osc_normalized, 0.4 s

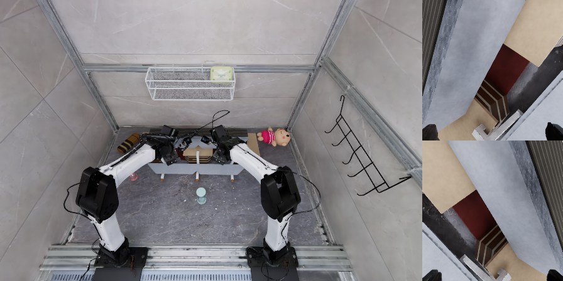R 443 -121 154, 61 -5 -79, 68 -47 56, 89. L 445 145 150, 59 3 -80, -73 -41 -55, 89. Camera -125 -53 888, 65 -1 -76, 0 -100 0

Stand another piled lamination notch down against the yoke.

[-0.114, 0.004, -0.029, 0.010, 0.362, 0.013, -1.00, -0.093, -0.014, -0.008, -0.025, 0.301, 0.026, -1.00]
